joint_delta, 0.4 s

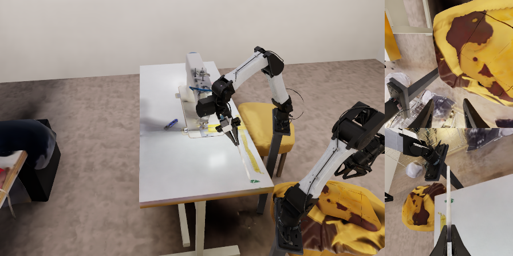R joints 41 119 94 -62 -54 -51, 212 60 139, -51 62 -59, 85 25 -47, 8. L joints -139 123 92 -83 -13 -65, -206 76 60, 45 8 -89, -87 -21 -45, 42. Camera 210 951 885, 16 -78 -61, -98 -20 0

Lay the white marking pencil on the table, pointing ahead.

R500500500500500500492 L524409385476405466506
